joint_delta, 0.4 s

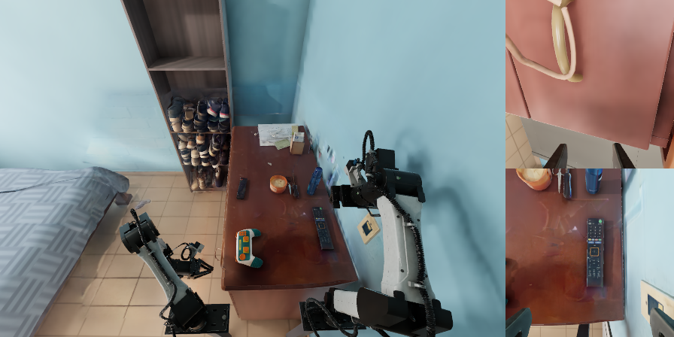R joints -14 77 98 -85 -7 -10, 270 -274 305, 45 1 -89, -3 -100 -2, 94. L joints 42 151 60 -59 46 71, 184 233 -94, 2 -94 -35, -6 -35 93, 36. Camera -96 43 839, 70 -1 -72, -2 -100 0

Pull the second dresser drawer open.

L535576537638501456501
